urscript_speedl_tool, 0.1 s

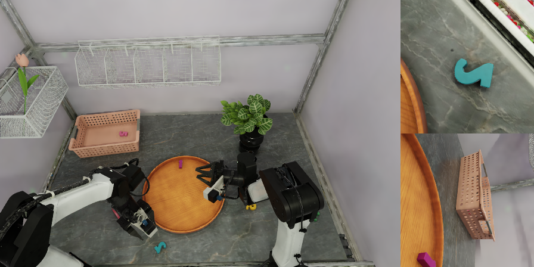R -17 764 450, -96 15 22, -8 -95 29, 34. L -193 809 262, 43 83 -35, -65 2 -76, 54. Camera 876, -1 76 64, 100 2 0

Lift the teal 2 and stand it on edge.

speedl(in_tool([0.033, 0.003, -0.028, -0.22, 0.40, -0.94]), a=5) # right
rq_move(159) # right
speedl(in_tool([0.000, 0.000, 0.000, 0.00, 0.00, 0.03]), a=5) # left
rq_move(111) # left
